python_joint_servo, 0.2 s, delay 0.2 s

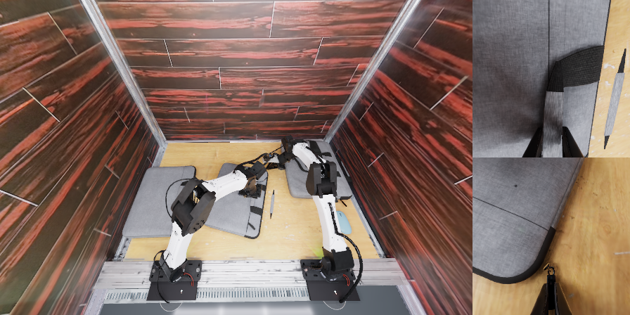R joints 7 153 133 -66 -38 -91, 504 -139 17, -1 62 -79, 99 14 9, 9. L joints -45 121 90 -44 6 -32, 312 -28 45, 11 -25 -96, -25 -94 22, 17. Camera -46 59 801, 63 0 -78, -1 -100 -1
right.servo_j([0.130, 2.663, 2.323, -1.149, -0.657, -1.597])
right.gripper.move(0.009)
left.servo_j([-0.787, 2.108, 1.573, -0.764, 0.105, -0.562])
left.gripper.move(0.017)

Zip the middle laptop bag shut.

right.servo_j([0.089, 2.527, 2.098, -1.094, -0.589, -1.517])
right.gripper.move(0.000)
left.servo_j([-0.783, 2.113, 1.546, -0.741, 0.097, -0.558])
left.gripper.move(0.000)
